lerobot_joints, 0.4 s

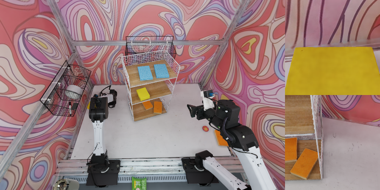R joints 15 42 66 -48 1 0, 237 -241 354, 88 22 -42, 24 -97 0, 91. L joints 0 140 96 -39 -67 -77, 459 460 37, 5 92 -38, 99 -8 -7, 59. Camera -132 57 884, 64 -1 -77, -1 -100 0
{"right_j1.pos": 15.3, "right_j2.pos": 41.9, "right_j3.pos": 65.5, "right_j4.pos": -48.5, "right_j5.pos": 1.1, "right_j6.pos": 0.4, "right_grip.pos": 99, "left_j1.pos": 0.1, "left_j2.pos": 139.6, "left_j3.pos": 96.1, "left_j4.pos": -38.5, "left_j5.pos": -67.5, "left_j6.pos": -77.2, "left_grip.pos": 64}

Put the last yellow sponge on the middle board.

{"right_j1.pos": 15.3, "right_j2.pos": 41.9, "right_j3.pos": 65.5, "right_j4.pos": -48.5, "right_j5.pos": 1.1, "right_j6.pos": 0.4, "right_grip.pos": 100, "left_j1.pos": -0.7, "left_j2.pos": 136.4, "left_j3.pos": 95.7, "left_j4.pos": -39.3, "left_j5.pos": -67.3, "left_j6.pos": -78.0, "left_grip.pos": 20}
